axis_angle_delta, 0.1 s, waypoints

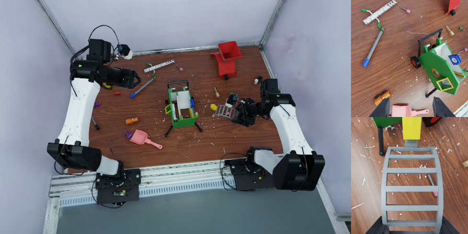R 197 -244 139, 29 47 -83, 89 -44 6, 53. L 313 181 302, 42 -45 -79, -46 -86 24, 47. Camera -199 45 936, 46 -2 -89, -9 -100 -2

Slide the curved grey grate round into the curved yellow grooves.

right position: 2.9 3.6 3.8; rotation: 0.24 -0.43 -0.87 6.8; gripper: 1.2
left position: 1.7 -4.9 2.0; rotation: -0.68 -0.17 -0.71 7.4; gripper: 4.0
